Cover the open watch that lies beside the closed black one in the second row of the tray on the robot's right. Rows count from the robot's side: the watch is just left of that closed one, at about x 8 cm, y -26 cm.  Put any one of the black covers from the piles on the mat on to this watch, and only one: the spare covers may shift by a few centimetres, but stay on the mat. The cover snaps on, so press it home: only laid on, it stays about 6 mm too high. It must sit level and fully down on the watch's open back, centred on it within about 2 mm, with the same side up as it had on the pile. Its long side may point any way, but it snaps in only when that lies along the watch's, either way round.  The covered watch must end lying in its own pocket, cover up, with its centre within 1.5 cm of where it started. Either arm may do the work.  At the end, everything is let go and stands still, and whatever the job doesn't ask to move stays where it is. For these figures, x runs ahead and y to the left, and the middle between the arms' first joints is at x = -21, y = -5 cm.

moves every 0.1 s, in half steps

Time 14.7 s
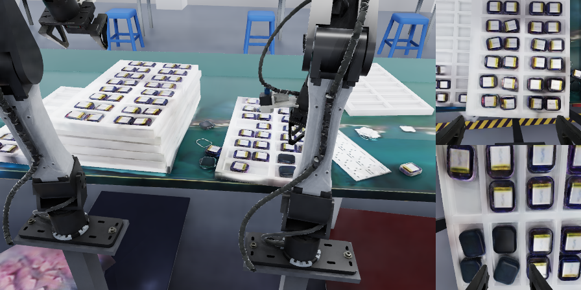C534 R553616425474597504521502598043 L428561437507588547599499486093

R495470488
R497482489
R498494492
R498502495
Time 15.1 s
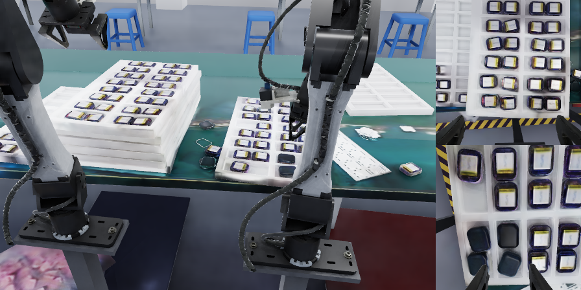C534 R552613423474597504521502598043 L428561437507588547599499486093

hold
hold
R500502504
R500502504
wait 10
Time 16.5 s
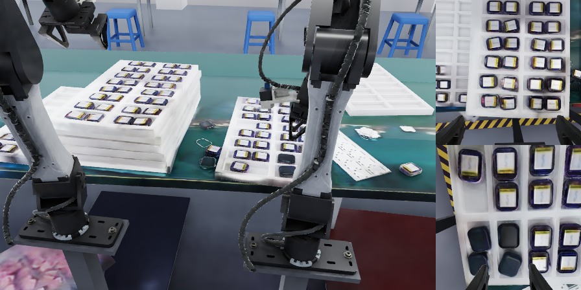C534 R552613423474597504521502598043 L428561437507588547599499486093

hold
hold
hold
hold
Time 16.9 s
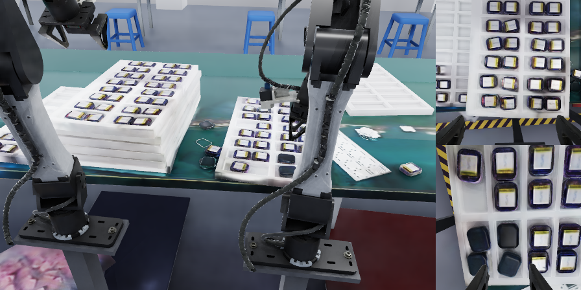C534 R552613424474597504521502598043 L428561437507588547599499486093

hold
hold
hold
hold
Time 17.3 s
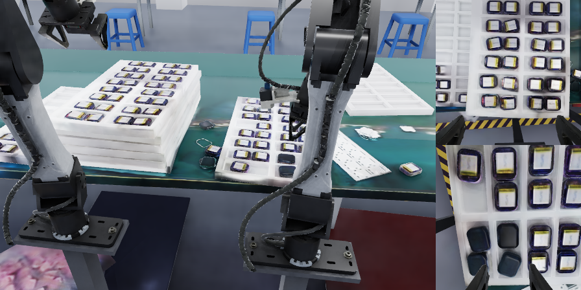C534 R552613424474597504521502598043 L428561437507588547599499486093

done
